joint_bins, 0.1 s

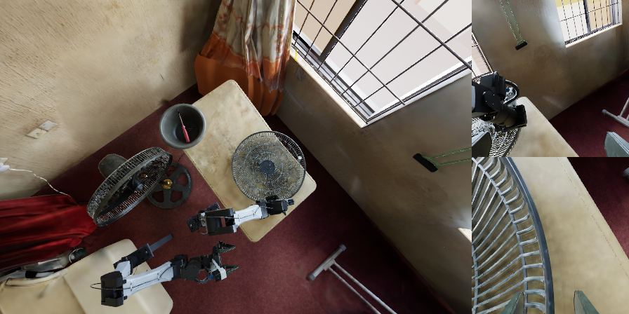R joints -110 106 61 -11 -1 -2, -150 -647 48, -18 -52 -83, -95 31 0, 42. L joints -111 108 72 34 1 16, -213 -308 281, -38 -92 -2, -89 37 -28, 92. Camera 16 -441 1201, 17 -11 -98, -51 -86 1

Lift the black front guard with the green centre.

128 128 128 128 129 128 0 128 128 128 128 128 128 255
